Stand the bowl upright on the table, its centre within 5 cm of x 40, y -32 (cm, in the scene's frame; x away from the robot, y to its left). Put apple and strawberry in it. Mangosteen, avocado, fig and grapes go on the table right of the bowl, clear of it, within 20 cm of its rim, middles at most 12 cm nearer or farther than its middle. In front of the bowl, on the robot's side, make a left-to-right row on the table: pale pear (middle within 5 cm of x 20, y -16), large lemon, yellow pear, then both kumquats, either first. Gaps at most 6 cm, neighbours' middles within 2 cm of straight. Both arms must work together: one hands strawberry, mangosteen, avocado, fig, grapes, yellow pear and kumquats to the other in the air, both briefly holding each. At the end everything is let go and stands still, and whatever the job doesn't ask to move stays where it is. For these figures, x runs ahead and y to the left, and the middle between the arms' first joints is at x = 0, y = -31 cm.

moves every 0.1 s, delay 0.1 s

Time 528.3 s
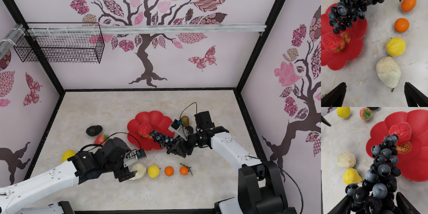C551 R516695353427566516543526587067 L472692332542581540534527410087

R533492523506526497490 L496522488478486502500
R534493523506526497490 L496519489480488502500
R534492523506526497490 L495517490482489502500
R535492525506526497490 L495514492485490503500
R535491525507526497490 L495512492487492503500
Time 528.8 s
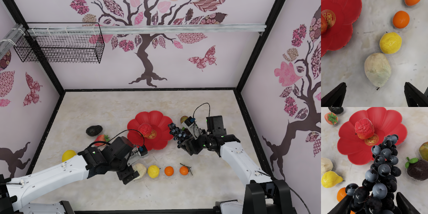C551 R530695359442570541571519568067 L473699329537589528548507413087

R536491525507526496490 L495509493490495503500
R537490524508526496490 L494506495493497503500
R537491525508526496490 L493505496495498503500
R537491524508527496490 L494504497496499503500
R534494524508526496490 L494505497496500504500
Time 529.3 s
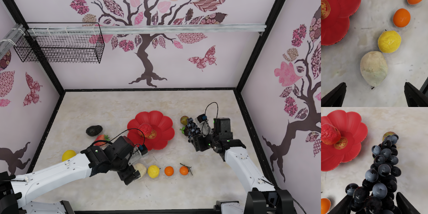C551 R545696364464573558591512541067 L473700328536590524553501415087

R531495522509525496490 L494504497497500503500
R522493519509518497490 L496503497498500502500
R518495518509515497490 L497502498
R514495518509513498490 L499501499
R510495516508510499490
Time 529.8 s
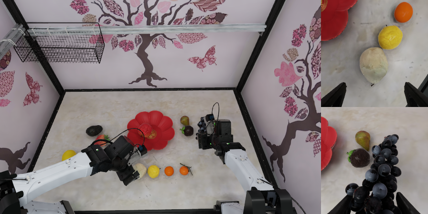C551 R555699367484573567598505517067 L472701328533592521553500416087

R507498514507509499490
R505499514507508499490
R503499513507507499490
R500498512507505499490
R499497512507504500490
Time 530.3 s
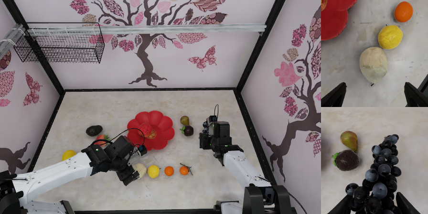C551 R559702368494572569600503505067 L472701327533592521553500416087

R498496512507503500490
R498497512506503500490
R497497512506502500490
R496495511506502500490
R496494511506501500490
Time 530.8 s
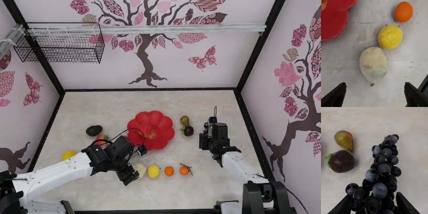C551 R560705369498572570600501501067 L472701327533592521553500416087

R495492510506500500490
R496491511506499501490
R496492510505499501490
R495492509505499501490
R496493508504499501490
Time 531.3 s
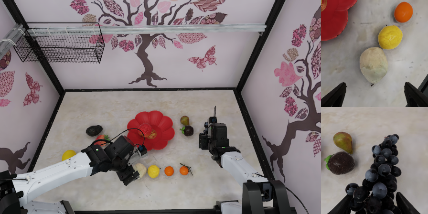C551 R560705370499570571600501500067 L472701328534592521553500416087

R496494506503499500490
R498496504
R499497503
R500497502
R500497502
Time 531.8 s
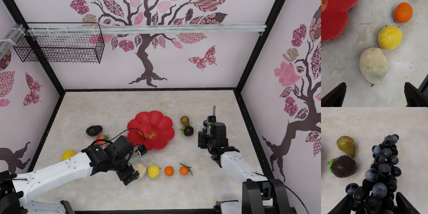C551 R559704371498569573600501501067 L472701328534592521553500416087

R500497502
R501497502
R500497501
R500498501
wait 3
R499507504 L501508501
R498514509 L502516503
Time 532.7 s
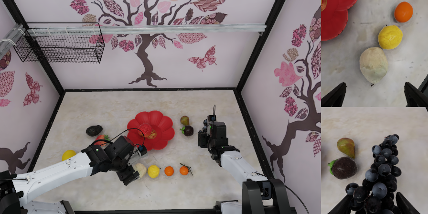C551 R559703372499568573600501501067 L472701328534592521553500416087

R498524510 L504526505500500501500
R498527510 L508533508
R499524507504500501490 L511535510
R500524502503500501490 L513534511
R500516500 L515527512
